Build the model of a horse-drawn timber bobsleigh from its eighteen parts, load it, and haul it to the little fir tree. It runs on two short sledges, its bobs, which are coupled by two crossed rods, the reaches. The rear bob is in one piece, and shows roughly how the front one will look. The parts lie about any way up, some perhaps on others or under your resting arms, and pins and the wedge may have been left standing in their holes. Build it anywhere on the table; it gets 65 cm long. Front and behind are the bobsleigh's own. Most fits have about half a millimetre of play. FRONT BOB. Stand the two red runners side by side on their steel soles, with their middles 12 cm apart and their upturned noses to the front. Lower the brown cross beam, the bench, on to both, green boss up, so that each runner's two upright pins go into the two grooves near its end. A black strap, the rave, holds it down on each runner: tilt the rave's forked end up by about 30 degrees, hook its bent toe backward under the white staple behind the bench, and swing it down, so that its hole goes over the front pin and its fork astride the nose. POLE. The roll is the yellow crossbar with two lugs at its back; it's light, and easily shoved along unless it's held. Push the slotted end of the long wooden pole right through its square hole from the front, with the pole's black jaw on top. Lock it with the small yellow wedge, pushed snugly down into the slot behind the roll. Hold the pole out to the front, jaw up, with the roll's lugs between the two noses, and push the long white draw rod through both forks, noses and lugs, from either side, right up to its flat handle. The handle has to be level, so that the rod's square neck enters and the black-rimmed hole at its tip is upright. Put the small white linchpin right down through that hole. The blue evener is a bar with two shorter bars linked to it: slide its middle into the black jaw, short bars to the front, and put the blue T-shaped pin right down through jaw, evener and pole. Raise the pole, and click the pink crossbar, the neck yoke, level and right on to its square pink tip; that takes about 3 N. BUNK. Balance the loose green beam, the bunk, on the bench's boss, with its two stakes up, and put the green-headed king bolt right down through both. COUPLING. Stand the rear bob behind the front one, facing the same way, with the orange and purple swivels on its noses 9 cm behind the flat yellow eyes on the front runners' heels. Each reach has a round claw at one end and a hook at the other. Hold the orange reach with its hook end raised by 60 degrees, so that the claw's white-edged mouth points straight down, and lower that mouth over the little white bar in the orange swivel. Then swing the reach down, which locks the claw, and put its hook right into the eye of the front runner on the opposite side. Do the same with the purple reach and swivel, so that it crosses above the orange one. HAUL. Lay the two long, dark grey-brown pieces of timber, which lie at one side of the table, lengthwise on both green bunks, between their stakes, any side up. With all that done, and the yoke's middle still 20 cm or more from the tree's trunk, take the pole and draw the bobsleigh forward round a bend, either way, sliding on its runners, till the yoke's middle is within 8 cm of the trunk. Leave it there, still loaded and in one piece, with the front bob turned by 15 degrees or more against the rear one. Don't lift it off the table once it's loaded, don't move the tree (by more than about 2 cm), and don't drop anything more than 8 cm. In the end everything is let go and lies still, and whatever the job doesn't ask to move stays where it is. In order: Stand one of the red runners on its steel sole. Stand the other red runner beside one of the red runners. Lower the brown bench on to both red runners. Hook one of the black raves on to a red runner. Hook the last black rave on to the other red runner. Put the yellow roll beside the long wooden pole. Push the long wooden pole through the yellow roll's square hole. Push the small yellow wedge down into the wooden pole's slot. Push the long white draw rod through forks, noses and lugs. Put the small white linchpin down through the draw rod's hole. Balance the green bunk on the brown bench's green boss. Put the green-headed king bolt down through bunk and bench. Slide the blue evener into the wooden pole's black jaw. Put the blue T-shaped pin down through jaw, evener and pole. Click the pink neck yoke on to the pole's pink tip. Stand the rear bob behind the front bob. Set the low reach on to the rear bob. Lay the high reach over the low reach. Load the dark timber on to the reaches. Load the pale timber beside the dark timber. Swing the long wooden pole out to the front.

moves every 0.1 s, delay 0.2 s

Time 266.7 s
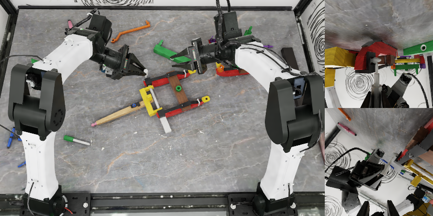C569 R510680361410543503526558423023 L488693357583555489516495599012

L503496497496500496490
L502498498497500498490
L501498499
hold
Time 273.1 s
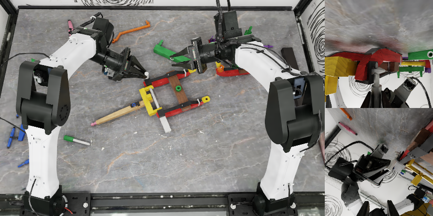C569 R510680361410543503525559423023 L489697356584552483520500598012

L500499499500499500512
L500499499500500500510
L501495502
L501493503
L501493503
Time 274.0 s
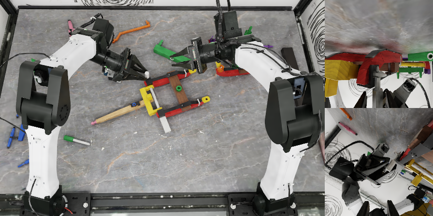C569 R510680361410543503525559423023 L489697356584552483519500598024

R508511509528490489500 L467480502510506501500
R511513514536487486500 L457475504518507502500
R514514516542483482500 L454470494529512506500
R515515516545479480500 L456460484540517508500
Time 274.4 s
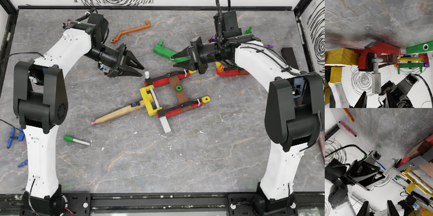C569 R511682362412548505534569436023 L484692358583553484522494597024

R516515515546476478500 L459450476548522510500
R518516515545474476500 L459451474552525512500
R520517514544472475507 L457461473551527514500
R521516514543470474507 L456472471549527517500
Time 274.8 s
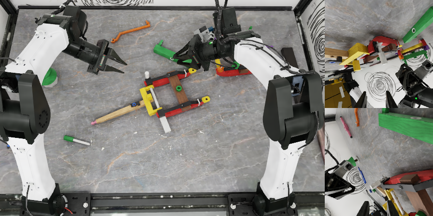C569 R514686367420560511556579477023 L471680354578563494537463585024

R522515513541468473507 L456479468547529520500
R523514512539467472500 L457481466547530522500
R524513512537465472505 L457483466546531524500
R525513511535464472500 L457486465545532526500
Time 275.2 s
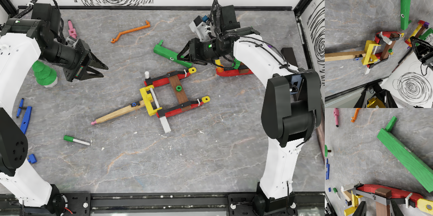C569 R519691370432572516573563527031 L459668344568573508561438549024

R524512511532463472500 L458490465543532529500
R525512510529464472500 L459494464541533531500
R520510510524468476500 L460498464538532533500
R515510509520473479500 L460501465536532535500
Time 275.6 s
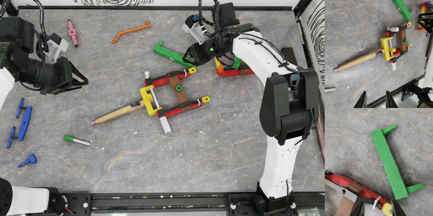C569 R525694373445581521567528569035 L447662330554581524583444502024

R507515508512482486500 L465505470531528533500
R499521505506490491500 L469506476526525531500
R498517504502495495500 L475507485520519525500
R497509503501498498500 L479507492515515520500
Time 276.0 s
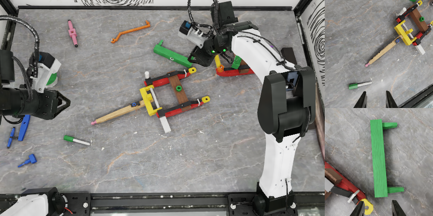C569 R528698376455586523549502587035 L438660316539584538590475464024

R497500503 L485506499510509514500
R498495504 L490504505507506509500
R498495504 L493503507505503506500
R498495504 L494502508504502504500
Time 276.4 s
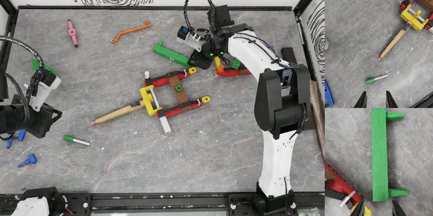C569 R528702376457588521546501589035 L434661311531585544586495450024

R498496503 L495502508504501504500
R498497502 L495502508504500503500
R499498501 L496502507504500502500
L497500506503500501500
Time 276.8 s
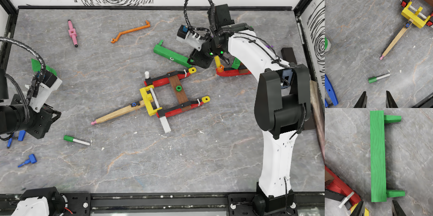C569 R528702377457587523546500589035 L433662311529585544585498448024

L498498505
L499498503
L500499501
hold
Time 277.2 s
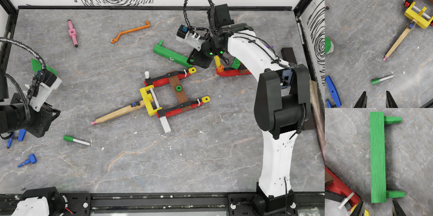C569 R528701377457587523546500589035 L432662312528584546585500447024

hold
hold
R495506503
R490513506
R487521508
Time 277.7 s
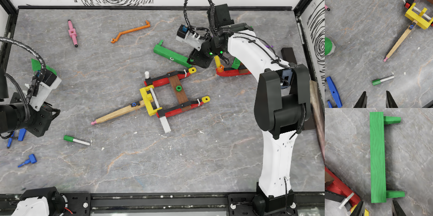C569 R528701377457587523547500588035 L432662313528584546585501447024

R488530506
R491531503
R494526503
R497516503
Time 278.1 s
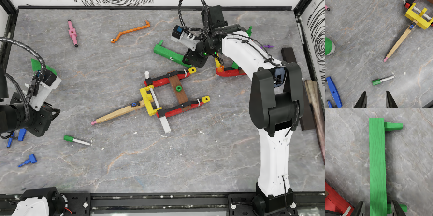C569 R524705379456587524546499589035 L432662313528584546585501447024

R499510502
R500508501
R501508500
R501508499
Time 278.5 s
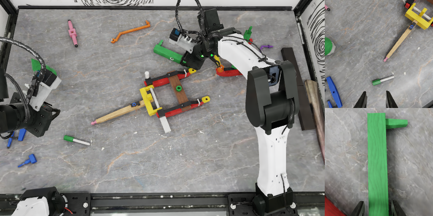C569 R522709380456587524547499589035 L432662313528584547585501447024

R501508499
R501508498
R501507498
R501504498
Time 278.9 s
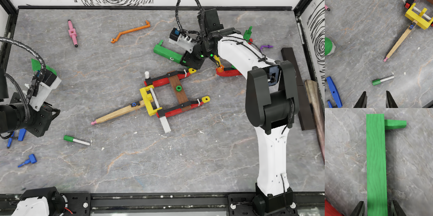C569 R522709380456587524547499588035 L432662313528584547585501447024

R501501499499500500480
R501501499499500500480
R501501499499500500489
R501501499499500500492
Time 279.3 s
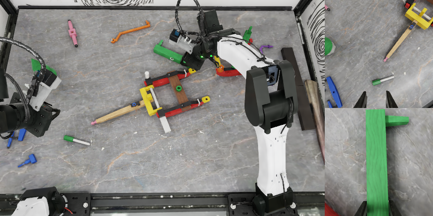C569 R522710380457587523547500588025 L432662313528584547585501447024

R501501499499500500492
R501501499499500500492
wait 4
R501490500 L506496507496493493500
R502479500500501498490 L511492514492485486500
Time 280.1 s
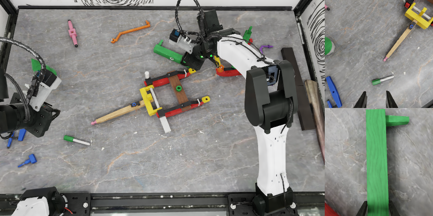C569 R522710380457587523547500588024 L432662313528584546585501447024

R495467496504501495490 L520485529486476478500
R486457493509500493490 L526478541482470472500
R474445483515499490490 L533479549477465468511
R464432473520498489490 L536483551473462467511
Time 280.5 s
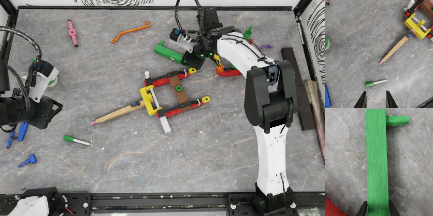C569 R523709379460589522547500588024 L435660317532584543591486461024

R461425464524498489490 L541486550470461467514
R462422463527499491490 L543490550467460468508
R469430463525500494490 L546498548464460470500
R475438466524501496490 L548504546461460471500
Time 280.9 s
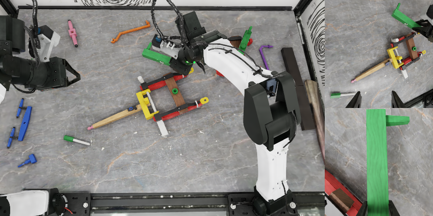C569 R511696368470590532540482590024 L445656335544583535588453500040

R487450478520503498490 L551510543460462474500
R494458487518504500490 L551514541459463476500
R500466499514505502490 L549518535463468480500
R502472504512504503490 L545519530467472484500
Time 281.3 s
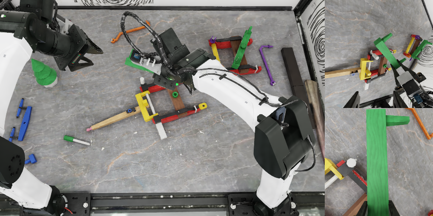C569 R501684353473586544533466588024 L458659352555580524565441548042

R501474507510504504490 L537520517476481489500
R500475505509503505490 L530519510485488493500
R499474505509502505490 L520512503491493496500
R498474504509502505490 L512508502495496497500
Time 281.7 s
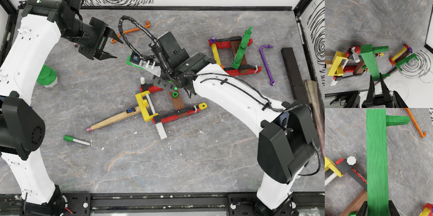C569 R502682353477585547534461586024 L471665361561578515542453577042

R497475504508501505490 L507508501496498498500
R497481504506501504490 L505509501497499499500
R499492503503500502490 L505509500497500499500
R500502501 L505509499497500499500
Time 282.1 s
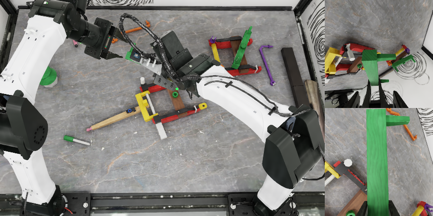C569 R502677353474581553537457583024 L473666361562577515537454581042

R501505500 L505509499497500500500
R501504500 L504507499
R500503500 L503503500
R500503500
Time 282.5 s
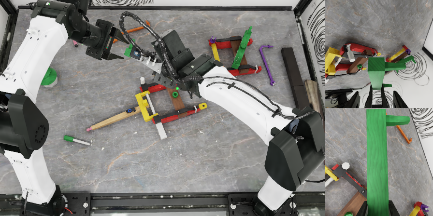C569 R501675354473579555538456582024 L474668361562577514537456582042

R500503500 L499498500
R500503500 L499498500
R500503500 L499498500
R500503500 L499498500
R500503500 L499498500
R500503500 L499498500
R500503500 L499498500
R500502500
R500502500
R500502500
R500502500
R500502500
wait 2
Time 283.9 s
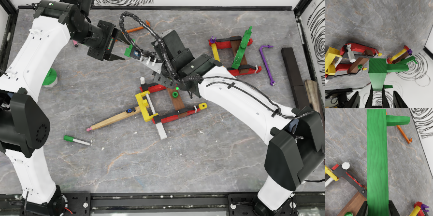C569 R501675354473579555538456582024 L475669361562577513537457582042

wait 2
L500488495507507500500
L501478491513513500500
L500457482523520500500
L500437474532526500500
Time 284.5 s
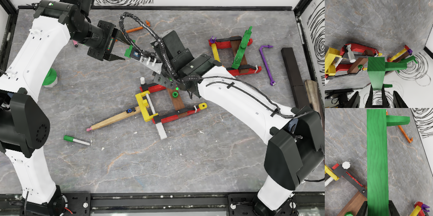C569 R502676354474580554537456582024 L475668361562577513539455581042

L498424465538529501500
L498425460540532502500
L497431454542533504500
L497436450543534506500
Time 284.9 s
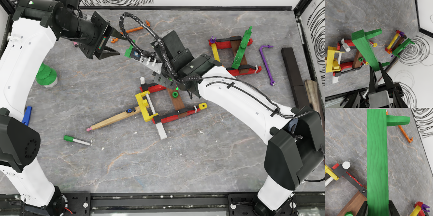C569 R502676354474580554537456582024 L474650355565573522554435554042

L496441445545535508500
L496445441546536510500
L495461437544537512500
L495476436542538515500
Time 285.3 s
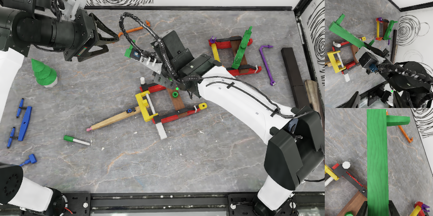C569 R502676354474580554537456582024 L472627340570564532567426504042

L498513441530539518500
L500541446519540521500
L502571459502536521500
L502586469490530521500
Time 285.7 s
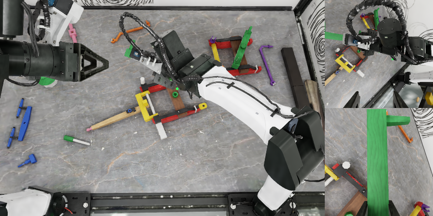C569 R502676354474580554537456582024 L470620319572562531568443454042

L499592472480525521500
L497592472474521521500
L498588467469519517500
L500583460466517514500
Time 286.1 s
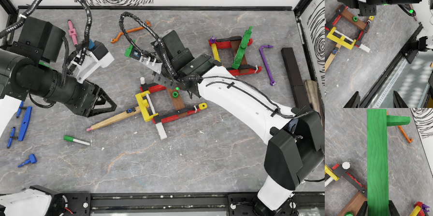C569 R502676354473580554537456582024 L472644307564577500562448442042

L516563471467510503500
L531544485469502494500
L542516507479495484500
L546498520487490480500
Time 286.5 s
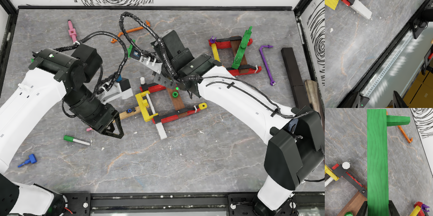C569 R502676354473580554537456582024 L474669298552578464562437453042

L539495512492492483500
L533498501495495488500
L522501495495498493500
L512503495495498496500
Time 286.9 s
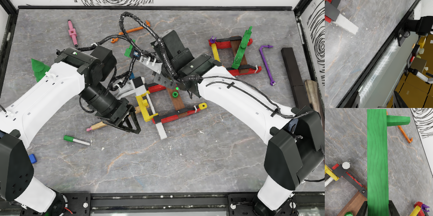C569 R502676354473580554537456582024 L485672302564565459555424465042

L505501498495498498500
L503501497496499498500
L502502496496499499500
L501502496496499499500
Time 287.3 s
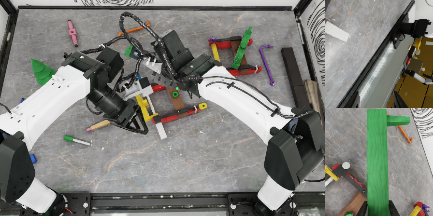C569 R502676354473580554537456582024 L489672301566562459552422466042

L500502496496499499500
L500501497
hold
hold
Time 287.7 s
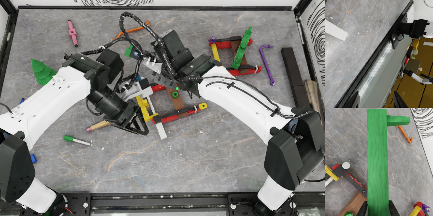C569 R502676354473580554537456582024 L489673301567561458552421468042

R501495498499500499490
R502491497
R502482496499496498490
R503476496500493498490
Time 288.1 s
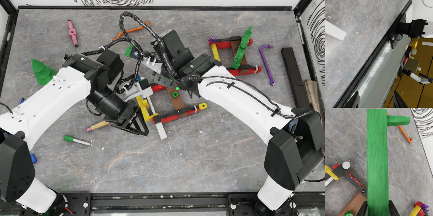C569 R502675354474580554537456582024 L490673300568560458551420469042

R511461486504482496490
R519449477508472494490
R532435463513463493490
R539423452519457494490
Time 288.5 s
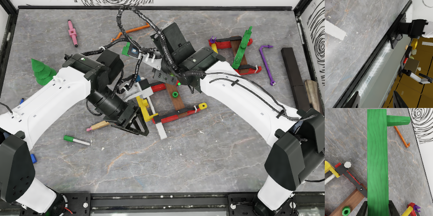C569 R502669353471580553528454585024 L489673300568560457551420469042

R537438437516455494490
R533461428511456493490
R521496421496461495490
R514521418483466496490
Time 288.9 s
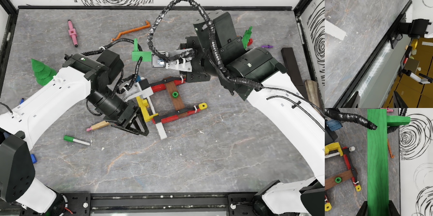C569 R514644341454571554496438578024 L489673300568560457551420469042

R506537419470475497490
R503542419461482498490
R501539422456490498490
R501537424452495498490
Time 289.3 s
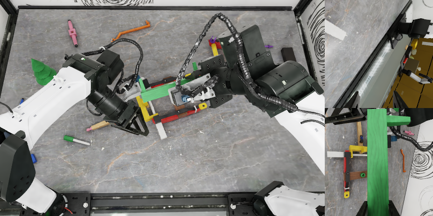C569 R518645322445577530470447579024 L489673300568560457551420469042

R494537431453496499490
R490538437454497500490
R483545457467493507490
R479550474479490513490
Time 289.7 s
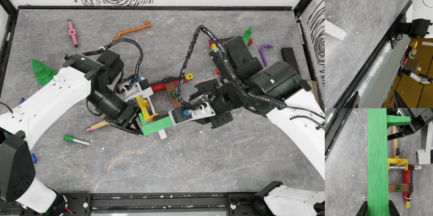C569 R518654305445584497463479591024 L489673300568560457551420469042

R478544495497487519490
R477535511511486522490 L502497500
R478525519521486523490 L503496500
R481518522525486524490 L502496501
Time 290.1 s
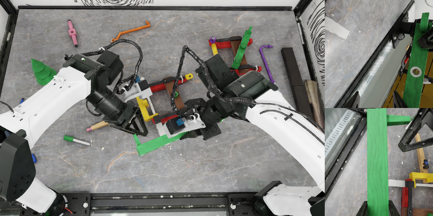C569 R513670299440577478456491589024 L489674300567561457553421470042

R485515518525486522490 L502497501
R489514515524487521490 L501497501
R492511508520489517490 L501497501
R495509503515491514490 L501498502
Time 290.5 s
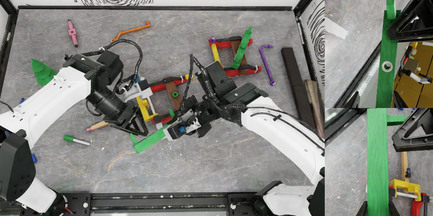C569 R508678307429569488450462578024 L489674300567560457552420470042

R496503498509493510490 L501498502
R498500495504495507490 L501498501
R499499493500496505490
R501501490497497504490
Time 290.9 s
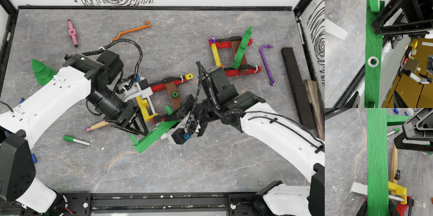C569 R507681310423563495450444566024 L489673301568560457552420470042

R502502489496497503490
R502503489495498503490
R503502490495498502490
R502501493497499501490
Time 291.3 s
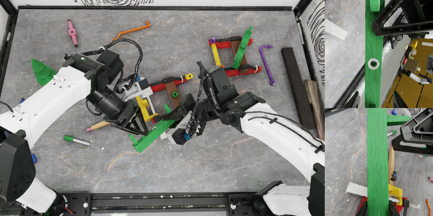C569 R506681310421562495450442564024 L489673301568560457552420470042

R501499496
R501500497
R501499498
R501499498
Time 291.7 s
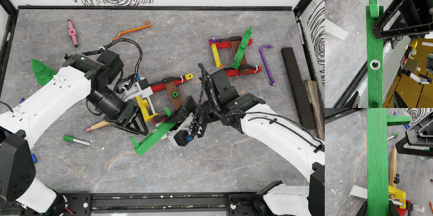C569 R506681309420560492450443565024 L489673301568560457552420470042

hold
hold
hold
hold
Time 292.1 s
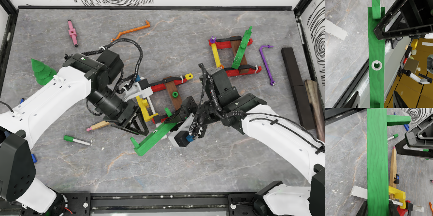C569 R507681308420560492450443565024 L489673301568560457552420470042

hold
L507505498
L514510495501499500500
L518515491
L517519487
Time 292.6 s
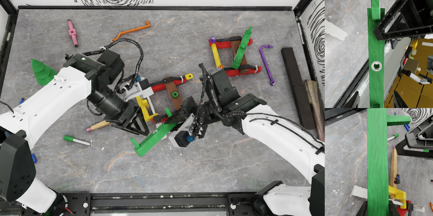C569 R507681308420560492450443565024 L490673300568560457552420469042

L513518490
L511515493500499500500
L506510498
L503506500
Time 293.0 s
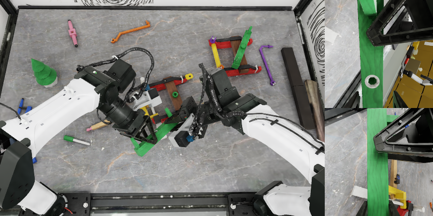C569 R507681308420560492450443565024 L495678296567561457552420469042

L500506500499499500494
L499506498499499501494
L498506498
L498506498
